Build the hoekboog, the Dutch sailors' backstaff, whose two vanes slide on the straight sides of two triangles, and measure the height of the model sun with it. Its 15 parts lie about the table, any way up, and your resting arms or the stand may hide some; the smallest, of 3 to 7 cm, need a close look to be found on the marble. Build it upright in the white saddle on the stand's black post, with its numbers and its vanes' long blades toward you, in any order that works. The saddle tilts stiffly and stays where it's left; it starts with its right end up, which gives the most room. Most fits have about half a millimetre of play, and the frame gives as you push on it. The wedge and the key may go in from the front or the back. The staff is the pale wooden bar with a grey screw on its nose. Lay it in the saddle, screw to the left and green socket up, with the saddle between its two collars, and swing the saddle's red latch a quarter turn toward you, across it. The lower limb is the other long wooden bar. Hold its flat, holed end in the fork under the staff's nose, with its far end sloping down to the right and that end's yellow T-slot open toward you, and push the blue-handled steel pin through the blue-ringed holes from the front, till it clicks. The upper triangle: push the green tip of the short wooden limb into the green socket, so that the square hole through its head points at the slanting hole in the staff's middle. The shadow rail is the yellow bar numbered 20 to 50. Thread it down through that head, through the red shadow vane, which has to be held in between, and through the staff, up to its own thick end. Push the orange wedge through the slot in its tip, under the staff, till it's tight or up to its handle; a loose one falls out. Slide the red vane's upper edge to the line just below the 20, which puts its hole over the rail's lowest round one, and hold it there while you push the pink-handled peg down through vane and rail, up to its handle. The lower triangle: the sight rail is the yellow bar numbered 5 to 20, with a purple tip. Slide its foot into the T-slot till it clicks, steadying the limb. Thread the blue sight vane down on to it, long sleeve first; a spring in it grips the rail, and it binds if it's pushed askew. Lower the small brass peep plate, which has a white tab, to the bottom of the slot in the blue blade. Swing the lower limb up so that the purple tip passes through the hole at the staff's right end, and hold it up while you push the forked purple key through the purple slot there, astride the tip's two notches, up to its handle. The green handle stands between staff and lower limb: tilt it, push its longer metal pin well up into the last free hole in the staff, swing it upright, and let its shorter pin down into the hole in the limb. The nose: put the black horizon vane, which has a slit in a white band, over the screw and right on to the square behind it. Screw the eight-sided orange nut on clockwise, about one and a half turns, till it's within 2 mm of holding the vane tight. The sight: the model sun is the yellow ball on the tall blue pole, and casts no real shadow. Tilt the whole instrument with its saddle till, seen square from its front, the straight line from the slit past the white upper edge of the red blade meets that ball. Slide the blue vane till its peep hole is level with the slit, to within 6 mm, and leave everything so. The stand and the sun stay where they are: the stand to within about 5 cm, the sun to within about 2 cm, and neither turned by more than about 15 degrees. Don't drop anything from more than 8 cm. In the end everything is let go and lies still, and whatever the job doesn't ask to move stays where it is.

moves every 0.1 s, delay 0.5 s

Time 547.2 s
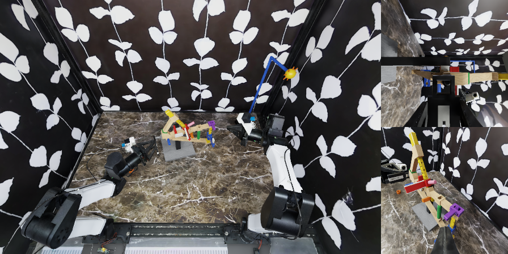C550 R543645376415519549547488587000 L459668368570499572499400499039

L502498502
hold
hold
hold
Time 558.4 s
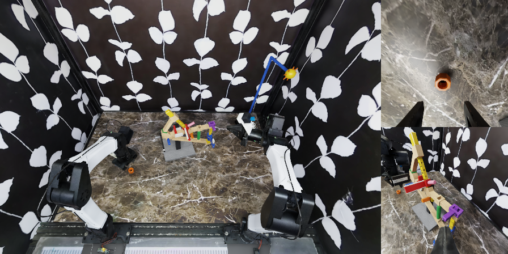C550 R543645376415519549547488587000 L421706357497600501551501586050

L504524507502508495500
L504526505501508494500
L505522505501506495500
L505517504501505496500
L505514503501504497500
L505513502500503497500
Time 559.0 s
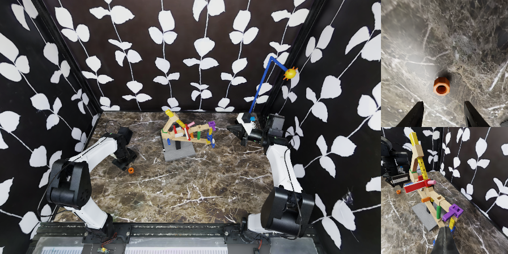C550 R543645376415519549547488587000 L420709358498600503552499585050

L504512501500502497500
L504511499499502498500
L504511497499502498500
L504510497498502498500
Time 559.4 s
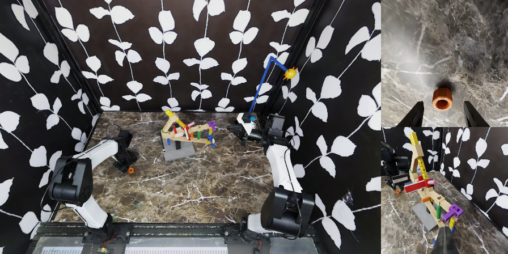C550 R543645376415519549547488587000 L419715358500600502555499584050

L504509497499502498500
L504507499499502498500
L504505500500502498500
L505504501500502498500
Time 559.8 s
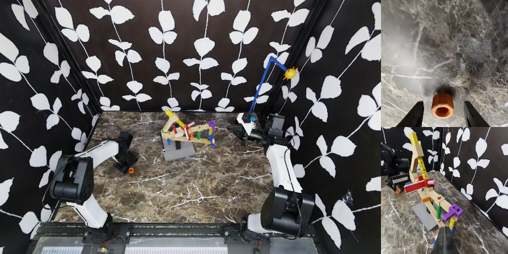C550 R543645376415519549547488587000 L419717357500600501555499583050

L505504501500502498500
L504504500500502498500
L504504500500502498500
L504503499
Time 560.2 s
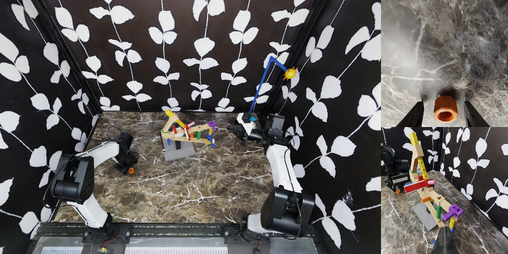C550 R543645376415519549547488587000 L419718357499600500555500583050

L503502500
L502501500
hold
hold
L500500499500500500460
